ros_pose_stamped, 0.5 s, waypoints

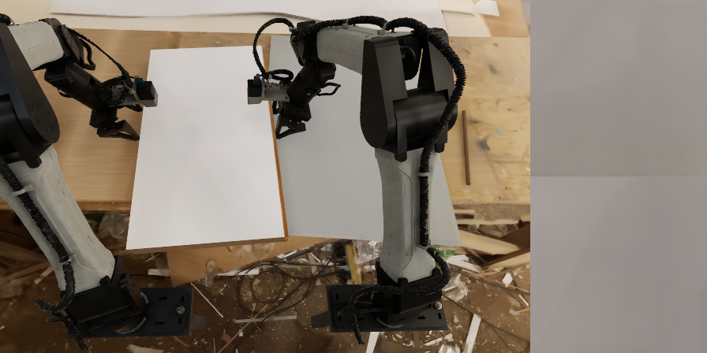R 417 -46 24, -9 44 -89, 100 5 -7, 75. L 403 285 45, 7 -41 -91, -100 -6 -5, 76. Camera -41 4 618, 46 -3 -89, -2 -100 2
right_pose: {position: {x: 0.4168, y: -0.0458, z: 0.0244}, orientation: {x: -0.677, y: -0.698, z: -0.133, w: 0.191}}
right_gripper: {position: 0.0752}
left_pose: {position: {x: 0.4029, y: 0.2847, z: 0.0450}, orientation: {x: 0.708, y: -0.673, z: 0.172, w: 0.125}}
left_gripper: {position: 0.0765}

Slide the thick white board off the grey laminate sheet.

right_pose: {position: {x: 0.4144, y: 0.0434, z: 0.0410}, orientation: {x: -0.652, y: -0.705, z: -0.182, w: 0.212}}
right_gripper: {position: 0.0760}
left_pose: {position: {x: 0.3999, y: 0.3242, z: 0.0403}, orientation: {x: 0.696, y: -0.699, z: 0.120, w: 0.111}}
